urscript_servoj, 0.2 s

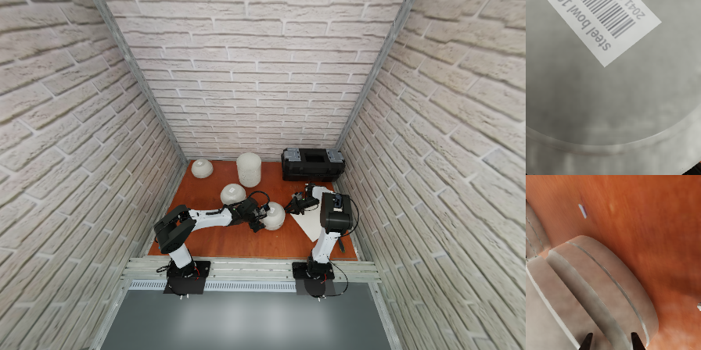R joints -4 109 64 -55 -51 8, 301 -198 54, -5 78 -62, -32 -60 -73, 23. L joints -51 101 54 -7 8 12, 245 -43 49, 25 -56 -79, -91 -41 0, 93. Camera -112 -50 877, 64 0 -77, 1 -100 1
servoj([-0.0720, 1.9078, 1.1232, -0.9606, -0.8898, 0.1319]) # right
rq_move(191) # right
servoj([-0.8936, 1.7567, 0.9487, -0.1219, 0.1473, 0.2036]) # left
rq_move(0) # left

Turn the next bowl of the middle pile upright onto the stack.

servoj([-0.0541, 1.7113, 1.0372, -1.0692, -0.9868, 0.3139]) # right
rq_move(188) # right
servoj([-0.8843, 1.6738, 0.9248, 0.0369, 0.2292, 0.2451]) # left
